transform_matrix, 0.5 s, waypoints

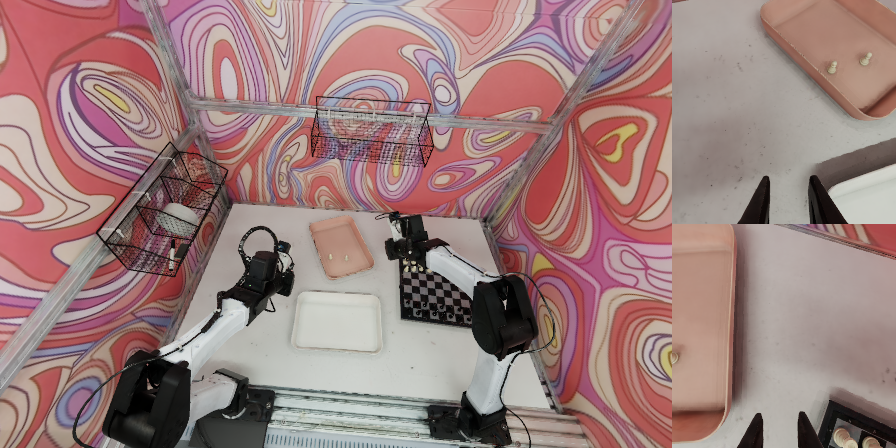R 486 -118 114, 61 23 -76, 35 -94 0, 20. L 336 218 134, 73 -19 -66, -25 -97 0, 22. Camera -93 53 882, 65 3 -76, 7 -100 3
right matrix: 0.709 0.353 0.611 0.486 0.264 -0.936 0.234 -0.118 0.654 -0.005 -0.756 0.114; gripper: 0.020
left matrix: 0.640 -0.248 0.728 0.336 -0.161 -0.969 -0.189 0.218 0.752 0.004 -0.659 0.134; gripper: 0.022

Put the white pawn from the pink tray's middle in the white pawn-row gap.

right matrix: 0.717 0.546 0.434 0.484 0.466 -0.838 0.285 0.011 0.519 -0.002 -0.855 0.097
left matrix: 0.639 -0.249 0.728 0.336 -0.161 -0.968 -0.190 0.218 0.752 0.004 -0.659 0.134; gripper: 0.023
